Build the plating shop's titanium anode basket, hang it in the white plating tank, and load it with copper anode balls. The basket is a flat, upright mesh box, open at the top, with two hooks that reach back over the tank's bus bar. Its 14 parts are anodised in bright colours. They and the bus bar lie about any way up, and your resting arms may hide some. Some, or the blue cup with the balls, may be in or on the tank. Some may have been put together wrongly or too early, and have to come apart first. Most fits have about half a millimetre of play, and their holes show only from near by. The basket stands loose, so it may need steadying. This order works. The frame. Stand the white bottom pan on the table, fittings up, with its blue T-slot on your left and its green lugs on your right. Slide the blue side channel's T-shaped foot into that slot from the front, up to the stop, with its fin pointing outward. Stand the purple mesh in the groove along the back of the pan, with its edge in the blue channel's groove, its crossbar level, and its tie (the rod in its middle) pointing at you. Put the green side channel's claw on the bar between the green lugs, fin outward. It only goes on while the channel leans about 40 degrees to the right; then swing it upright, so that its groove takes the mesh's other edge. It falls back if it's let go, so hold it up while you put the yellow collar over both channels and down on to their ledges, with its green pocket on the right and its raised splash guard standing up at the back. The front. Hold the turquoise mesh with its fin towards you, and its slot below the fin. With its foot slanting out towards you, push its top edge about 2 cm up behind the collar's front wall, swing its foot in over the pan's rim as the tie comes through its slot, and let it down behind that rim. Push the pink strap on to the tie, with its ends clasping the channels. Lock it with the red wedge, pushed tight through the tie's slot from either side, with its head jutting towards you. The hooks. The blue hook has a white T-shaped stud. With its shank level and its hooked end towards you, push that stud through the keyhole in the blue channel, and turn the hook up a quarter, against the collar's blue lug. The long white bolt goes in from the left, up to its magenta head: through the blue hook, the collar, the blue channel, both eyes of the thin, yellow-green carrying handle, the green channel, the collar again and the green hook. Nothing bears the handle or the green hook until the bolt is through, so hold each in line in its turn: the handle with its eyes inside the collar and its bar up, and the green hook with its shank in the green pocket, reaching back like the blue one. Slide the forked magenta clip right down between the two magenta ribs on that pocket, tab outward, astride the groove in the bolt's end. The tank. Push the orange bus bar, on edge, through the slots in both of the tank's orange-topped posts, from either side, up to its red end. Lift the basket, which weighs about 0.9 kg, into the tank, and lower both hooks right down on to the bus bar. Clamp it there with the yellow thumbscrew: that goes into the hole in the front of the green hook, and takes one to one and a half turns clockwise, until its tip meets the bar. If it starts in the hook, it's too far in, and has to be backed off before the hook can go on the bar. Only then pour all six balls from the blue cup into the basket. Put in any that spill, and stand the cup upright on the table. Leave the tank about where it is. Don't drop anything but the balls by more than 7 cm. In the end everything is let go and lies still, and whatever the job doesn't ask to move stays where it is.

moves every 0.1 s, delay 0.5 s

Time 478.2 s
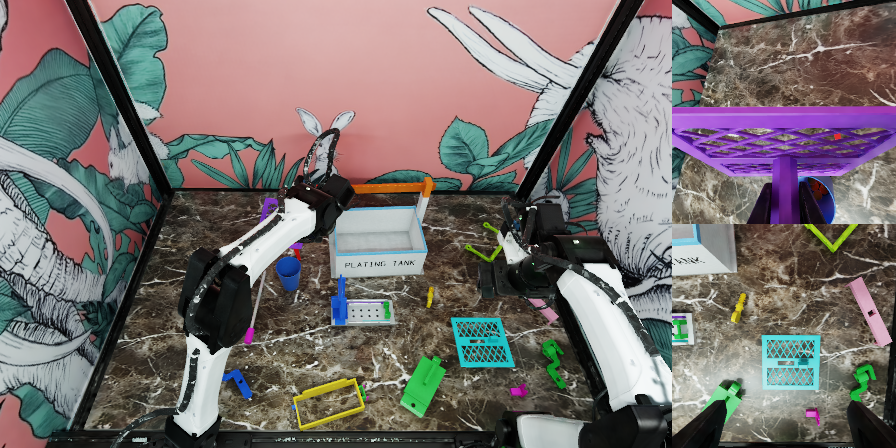C550 R588674354500594534600500499088 L473682399455572552589540522017

L532451501525495484490
L534448498525495482490
L535445496525495480490
L530448496524495481490
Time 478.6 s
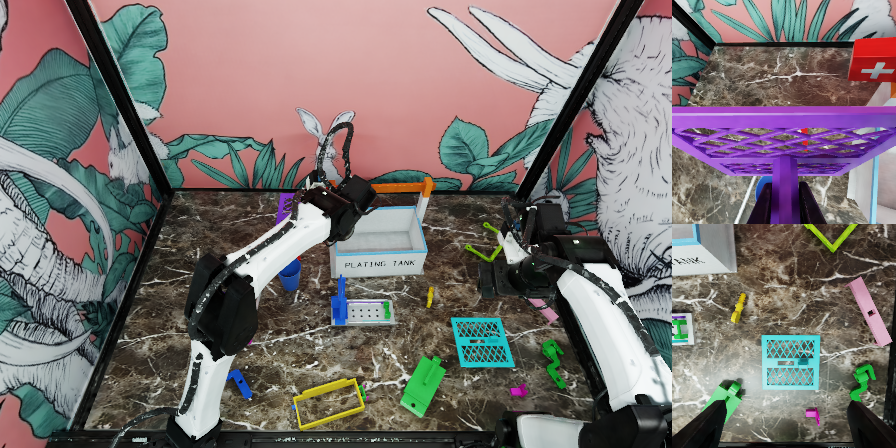C550 R588674354500594534600500499088 L484675398460567563592528528017

L531447493523495480490
L531447491523495479490
L528449492522495480490
L529449489521496479490
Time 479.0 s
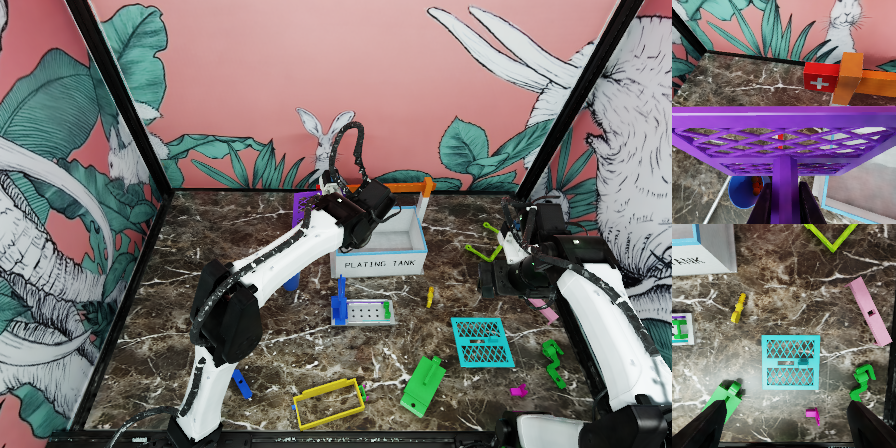C550 R588674354500594534600500499088 L494669396466561572593514533017

L529448486521496477490
L525448488520496478490
L525446485520496476490
L525444482520496475490
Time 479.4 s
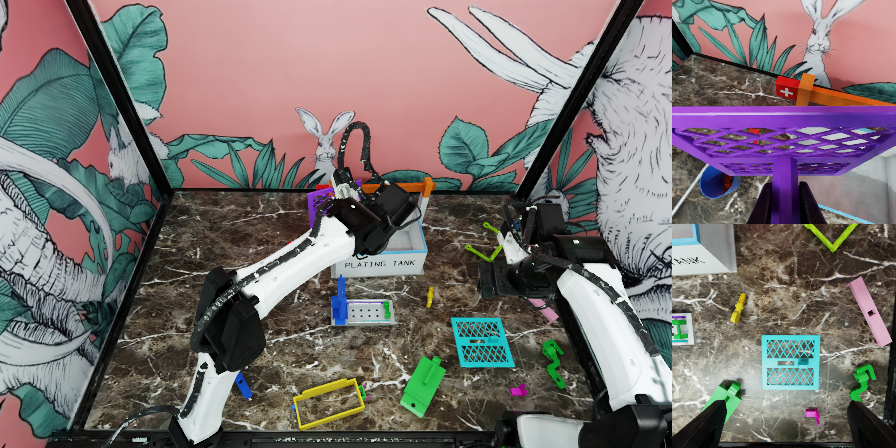C550 R588674354500594534600500499088 L504661393472554579594497535017

L521447484518496476490
L522445481518496474490
L521444479518496473490
L517448482516496475490
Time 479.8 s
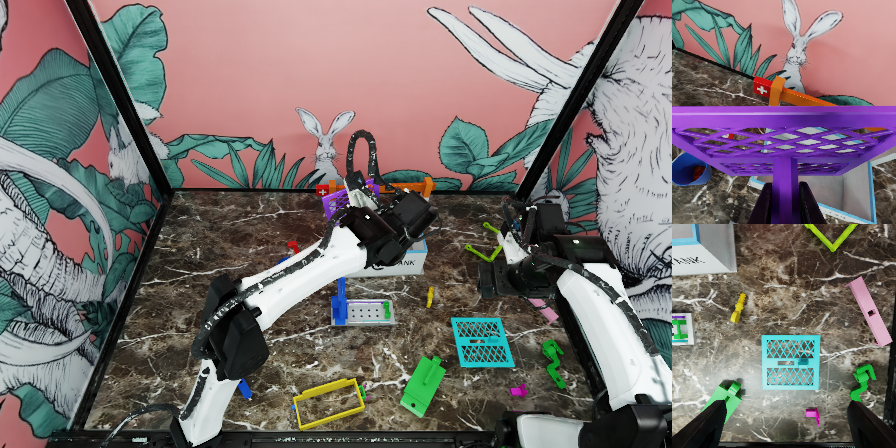C550 R588674354500594534600500499088 L513655388479548585592481534017

L518448478516497474490
L518446476516497472490
L513450479514497474490
L514448476514497472490
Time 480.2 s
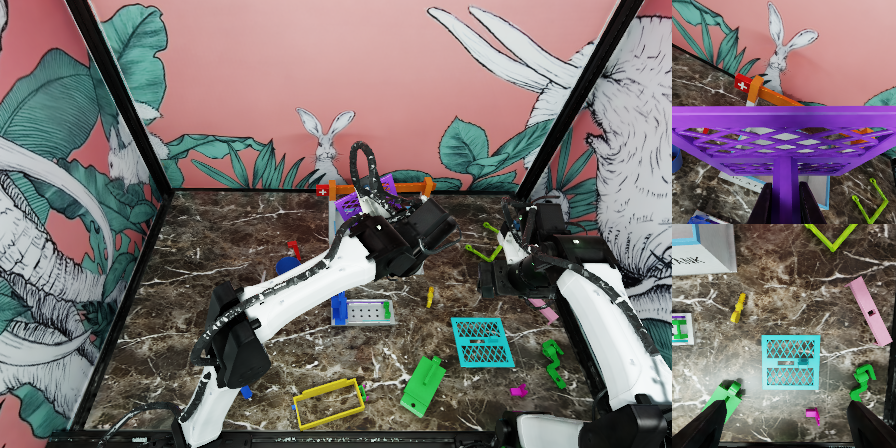C550 R588674354500594534600500499088 L521648382486542590588463531017

L514447473514497470490
L511450477512497473490
L512470483509500482490
L512490491506501491490
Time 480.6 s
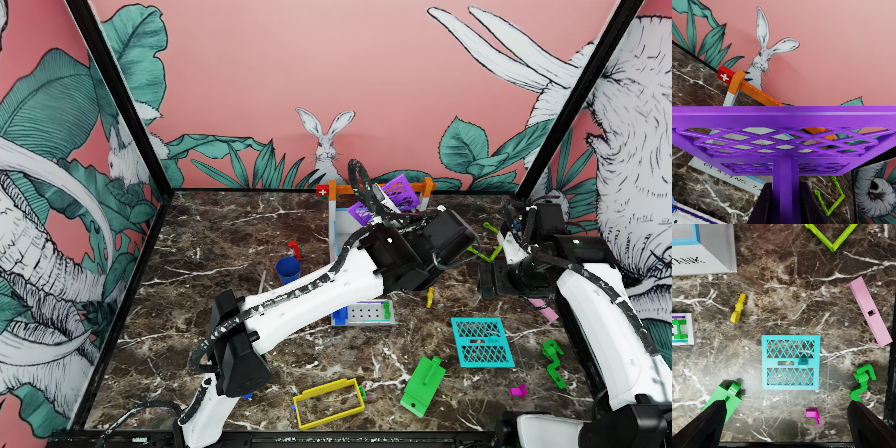C550 R588674354500594534600500499088 L528642375492536593581447527017

L510502496504501497490
L510513500502502503490
L510519502501504507490
L510522503501504508490
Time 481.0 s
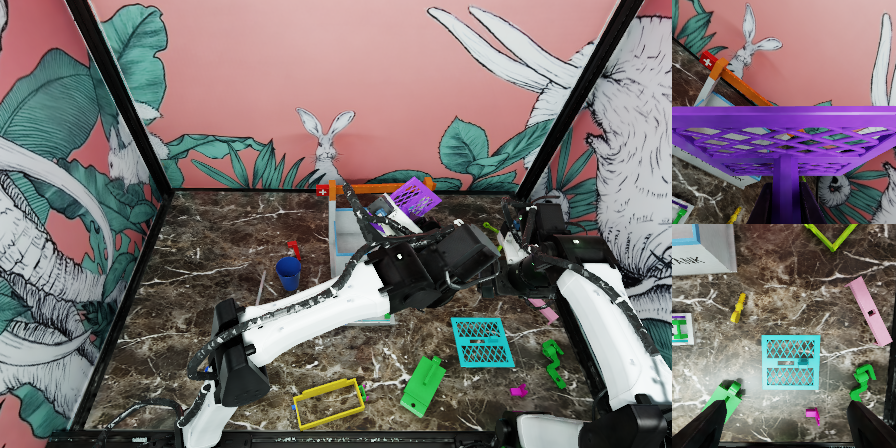C550 R588674354500594534600500499088 L535635368499530595571433522017

L509524504500505509490
L508524505499506509490
L508524505498507508490
L506527505498507509490
